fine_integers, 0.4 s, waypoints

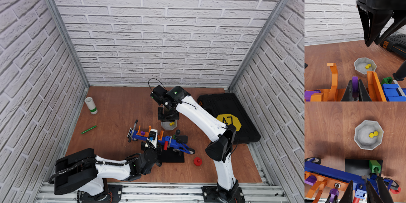R 317 -19 204, 21 0 -98, 2 -100 0, 20. L 245 41 165, 96 -25 -14, -25 -97 2, 9. Camera -115 66 891, 63 -1 -78, 1 -100 2
31681,-1894,20408,31226,365,3347,2042,24495,4067,16481,22275,-2603,19335,853

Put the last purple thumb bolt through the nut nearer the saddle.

31681,-1895,20408,31220,457,3482,2104,24495,4131,15603,22283,-2541,19317,0
